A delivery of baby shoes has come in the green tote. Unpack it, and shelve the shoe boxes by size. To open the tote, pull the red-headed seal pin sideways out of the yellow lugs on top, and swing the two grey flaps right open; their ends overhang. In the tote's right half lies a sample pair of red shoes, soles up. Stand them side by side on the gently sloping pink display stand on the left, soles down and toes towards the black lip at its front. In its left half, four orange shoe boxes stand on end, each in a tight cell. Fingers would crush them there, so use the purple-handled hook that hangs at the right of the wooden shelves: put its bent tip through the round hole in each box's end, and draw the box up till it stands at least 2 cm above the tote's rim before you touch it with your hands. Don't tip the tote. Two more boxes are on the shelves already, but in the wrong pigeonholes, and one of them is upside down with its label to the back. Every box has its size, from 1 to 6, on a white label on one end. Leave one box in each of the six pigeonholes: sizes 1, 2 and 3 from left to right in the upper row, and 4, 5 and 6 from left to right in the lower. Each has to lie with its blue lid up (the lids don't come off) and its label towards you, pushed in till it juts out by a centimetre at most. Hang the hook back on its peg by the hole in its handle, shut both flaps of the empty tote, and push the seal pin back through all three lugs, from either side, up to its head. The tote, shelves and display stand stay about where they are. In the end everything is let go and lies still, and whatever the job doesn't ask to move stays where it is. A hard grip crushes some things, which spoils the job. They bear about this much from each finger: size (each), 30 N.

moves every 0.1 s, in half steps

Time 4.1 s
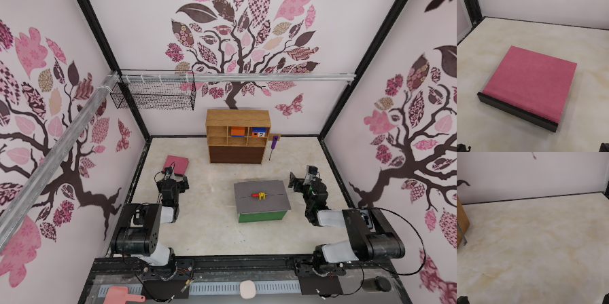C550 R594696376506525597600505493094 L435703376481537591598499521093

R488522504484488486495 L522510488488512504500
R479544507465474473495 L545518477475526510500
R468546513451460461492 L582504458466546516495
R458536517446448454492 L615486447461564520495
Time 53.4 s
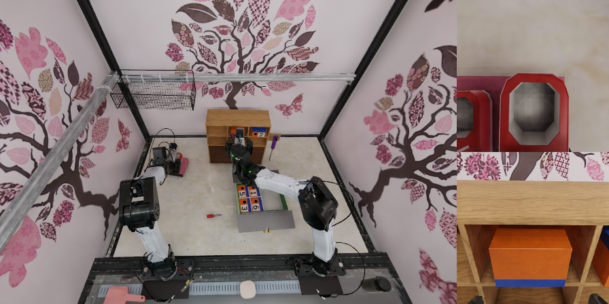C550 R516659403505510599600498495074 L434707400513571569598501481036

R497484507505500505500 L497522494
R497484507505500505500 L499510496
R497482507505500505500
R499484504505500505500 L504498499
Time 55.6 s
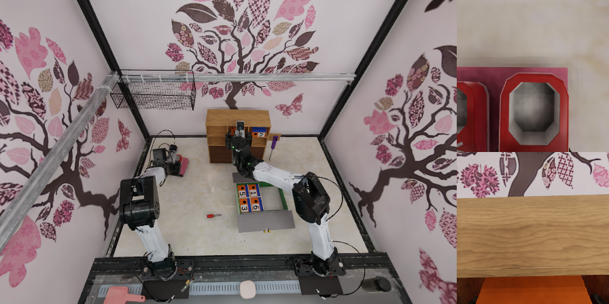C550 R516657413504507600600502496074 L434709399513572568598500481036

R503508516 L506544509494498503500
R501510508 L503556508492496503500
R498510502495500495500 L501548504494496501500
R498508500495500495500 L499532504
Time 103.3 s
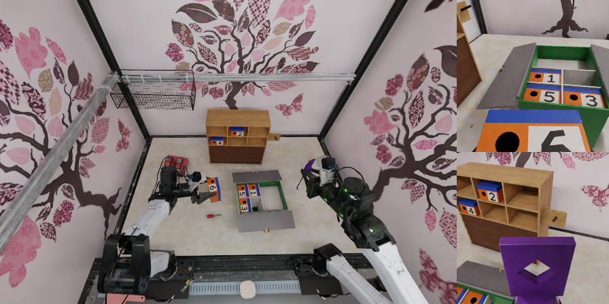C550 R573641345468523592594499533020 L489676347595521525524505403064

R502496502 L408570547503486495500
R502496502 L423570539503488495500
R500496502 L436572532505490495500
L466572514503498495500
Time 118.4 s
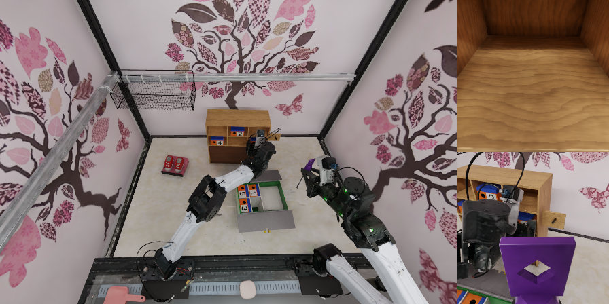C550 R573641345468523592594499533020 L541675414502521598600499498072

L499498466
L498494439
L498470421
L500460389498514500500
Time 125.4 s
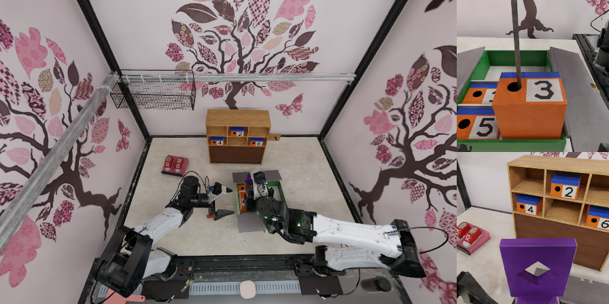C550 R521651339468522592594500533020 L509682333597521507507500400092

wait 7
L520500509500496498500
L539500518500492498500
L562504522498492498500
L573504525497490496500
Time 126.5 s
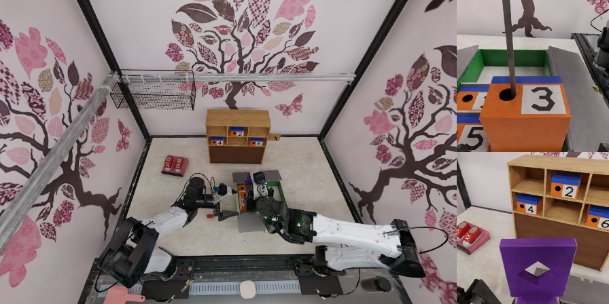C550 R521651339468522592594499533020 L515685332597523505506497400092

L564498522501492496500
L552488522505494495500
L532476523507494495500
L518474523507494495500
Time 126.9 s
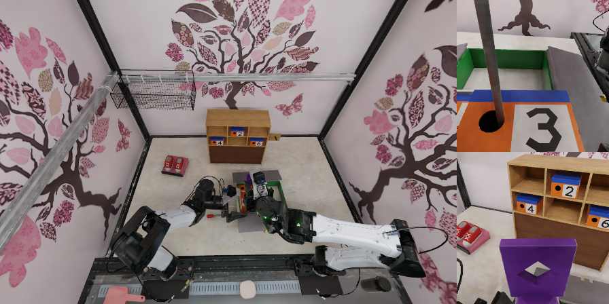C550 R521651339468522592594499533020 L522687332597523504505496400092

L509476521505494495500
L507480517506494497500
L506482515504494497495
L506482515504494497495
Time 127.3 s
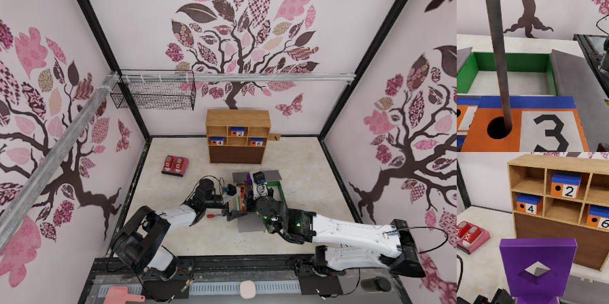C550 R521651339468522592594499533020 L522687333597522506507497400090

L506484513504496497492
L503488508504498497492
L503494504502500500492
L500498500500500500492
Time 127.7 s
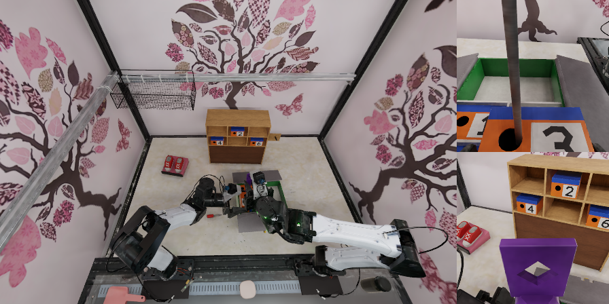C550 R521651339468522592594499533020 L523685335597521508508499400077

L500500500500500500492
L500502498498500500492
L500502498498500500492
L500502498500500500492
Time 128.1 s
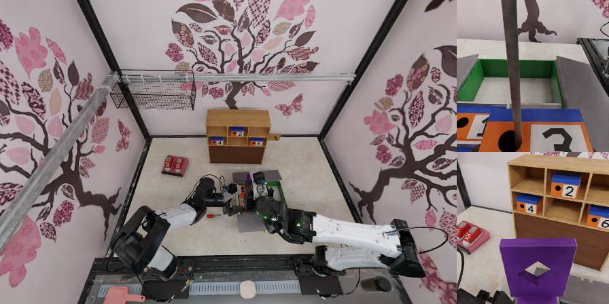C550 R521651339468522592594499533020 L523684335598521507508498400065

L498502500500500500492
L498502500500500500492
L498502500500500500495
L500502498500500500495
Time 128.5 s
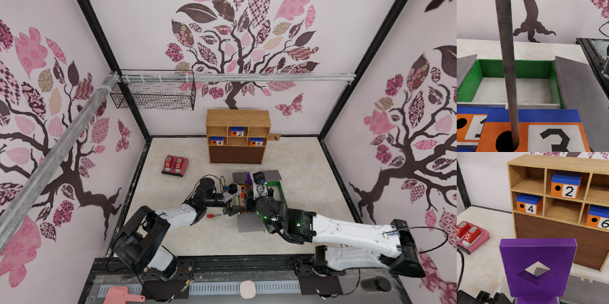C550 R521651339468522592594499533020 L524684335598521507508498400064

R497502505500498502500 L500502500500500500506
R493504509
R490508514
R489510518
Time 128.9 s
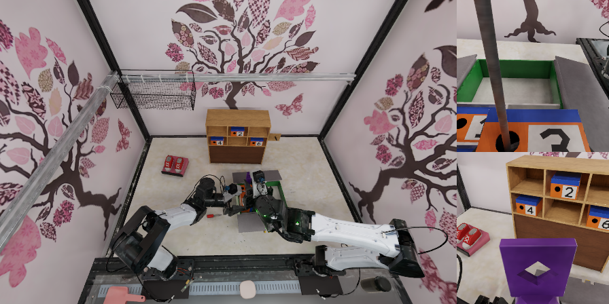C550 R521651341468522592595500533020 L524684335598521507508498400064

R491512518
R495512517500498498500
R494510513
R496508511
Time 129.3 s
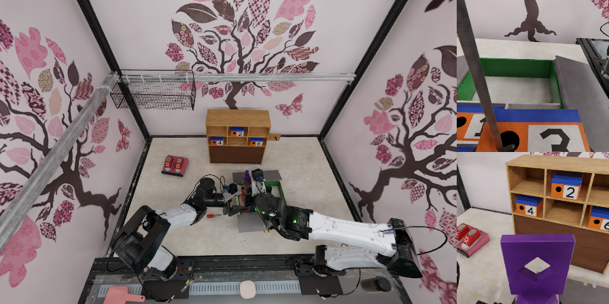C550 R520652343468522592594500533020 L524685335597521507508497400064

R497506507
R497506505
R498500502499500496500
R498494500497498494500
R500482498
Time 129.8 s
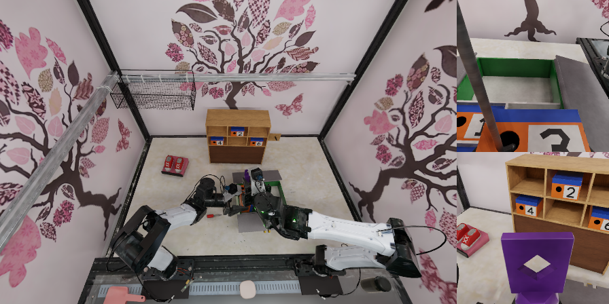C550 R520652343468522592594500533020 L524685335597521507508497400064

R501470496
R501460496500500498500
R503454493500500500500
R503474493
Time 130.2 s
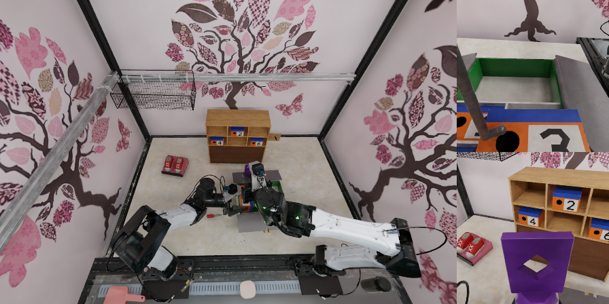C550 R519645343467520592594502533020 L524685335597521507508498400064

R505492493
R507508495497500492500
R507510495497500492500
R507508495497500494500
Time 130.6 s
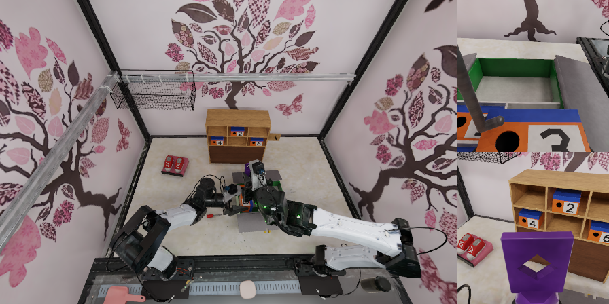C550 R519643343467520592594502533020 L524685335597521507508498400064

R505506493497500494500
R505504495
R506500497
R504496497
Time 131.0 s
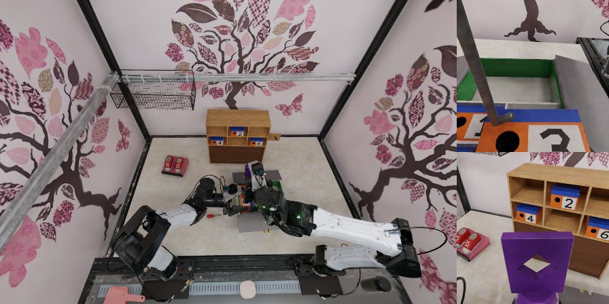C550 R520645343468523592594499533020 L524685335597521507508498400064

R502492498
R502492498
R502492498
R500496498
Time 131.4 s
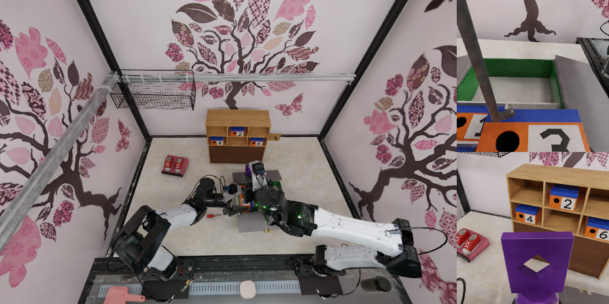C550 R520644343468523592595500533020 L524685335598521507508498400064

hold
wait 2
R516502501499496496500
R535502503499494494500
R577500502499492492500
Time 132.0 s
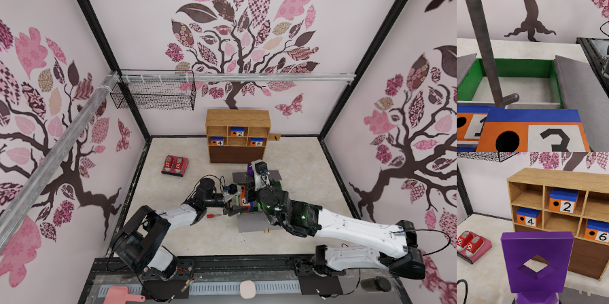C550 R523641343467521592594502534020 L524685335598521507508498400064

R610508505496490488500
R628520504496488486500 L497488496496500503500
R624526500494484485500 L497478494495502505500
R615538498493480483500 L495444495495502505500
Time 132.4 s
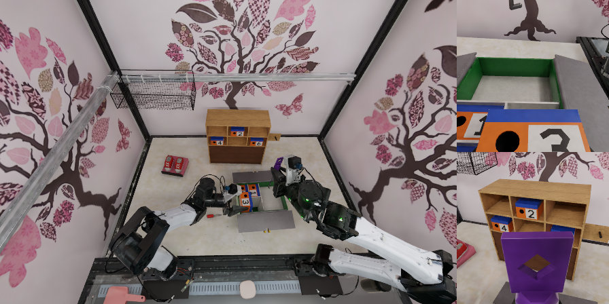C550 R547636344468518593595504532020 L523684334597522507508498400064

R605546497491476481500 L495412495
R597548499491476483500 L490396489498506502500
R589546498492478485500 L483402484500508502500
R563540500492482489500 L444440481498508502500
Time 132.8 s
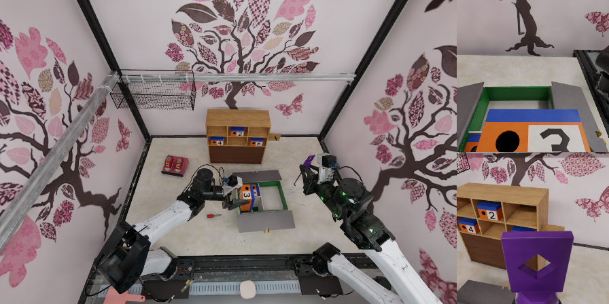C550 R570635346472516595596502528020 L523668334598520507507501400064

R539540504491488491500 L407472478496508503500
R500540502491484491500 L383510490496502503500
R486536500491484493500 L380532499496500503500
R484532501493486495500 L391562513494496503500
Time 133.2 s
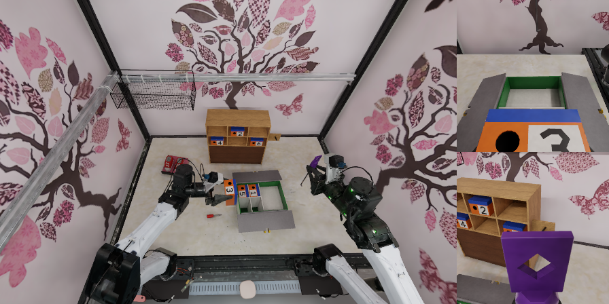C550 R577637346472518594596501529020 L504665338597519514513506401064

R488530502493490495500 L397574529494492501500
R490528504493492495500 L403580538496490499500
R493528505493494495500 L406584543496488499500
R495524505495496497500 L408580545498486498500
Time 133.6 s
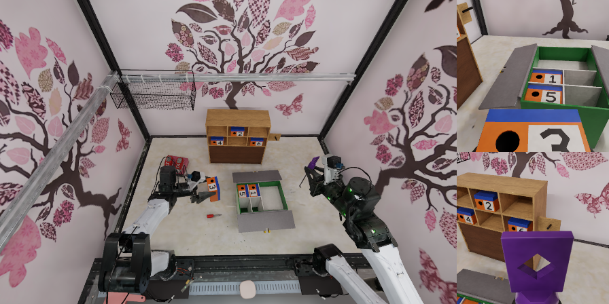C550 R575638346469519593595500532020 L488675347595520525524505403064

R497518505 L410574545500486498500
R499508504 L425576536499490496500
L438578530501492496500
R501496504 L468574515501498494500
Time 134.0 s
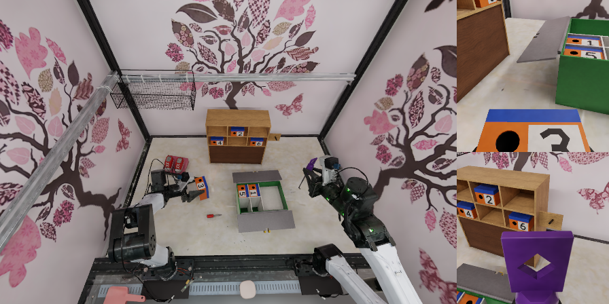C550 R575641346468522592594500533020 L473691357591522536536504407064

R500496502 L486572500499502494500
R500494502 L500556488495506493500
R500494500 L504538485495506493500
R500494500 L504516485497506492500
